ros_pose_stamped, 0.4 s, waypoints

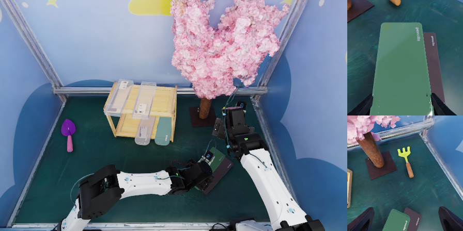R 345 -301 243, 71 -26 -66, -34 -94 0, 91. L 247 -199 66, 56 -49 -67, -67 -74 -2, 69. Camera -112 -62 890, 63 -1 -78, -1 -100 1
right_pose: {position: {x: 0.3447, y: -0.3009, z: 0.2432}, orientation: {x: 0.898, y: -0.156, z: 0.405, w: 0.072}}
right_gripper: {position: 0.0910}
left_pose: {position: {x: 0.2473, y: -0.1988, z: 0.0663}, orientation: {x: 0.851, y: -0.333, z: 0.381, w: 0.139}}
left_gripper: {position: 0.0692}

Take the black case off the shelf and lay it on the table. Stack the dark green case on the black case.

right_pose: {position: {x: 0.3445, y: -0.3010, z: 0.2430}, orientation: {x: 0.898, y: -0.156, z: 0.406, w: 0.072}}
right_gripper: {position: 0.0920}
left_pose: {position: {x: 0.2392, y: -0.2318, z: 0.0653}, orientation: {x: 0.847, y: -0.351, z: 0.368, w: 0.152}}
left_gripper: {position: 0.0280}
